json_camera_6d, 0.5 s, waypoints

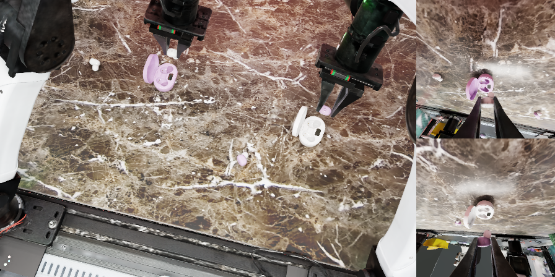R 200 -54 702, -25 72 65, 93 37 -6, 19. L -64 -163 760, -18 49 85, 96 28 4, 19. Camera 700, 0 -42 -91
{"right": {"position": [0.200, -0.054, 0.702], "rotation": [0.286, -0.583, 0.761, 0.926, 0.373, -0.062], "gripper": 0.019}, "left": {"position": [-0.064, -0.163, 0.760], "rotation": [0.216, -0.827, 0.519, 0.960, 0.277, 0.041], "gripper": 0.019}}

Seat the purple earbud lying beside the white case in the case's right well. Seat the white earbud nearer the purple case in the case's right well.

{"right": {"position": [0.202, -0.052, 0.712], "rotation": [0.300, -0.570, 0.765, 0.913, 0.404, -0.057], "gripper": 0.015}, "left": {"position": [-0.074, -0.160, 0.761], "rotation": [0.193, -0.817, 0.544, 0.959, 0.273, 0.070], "gripper": 0.015}}
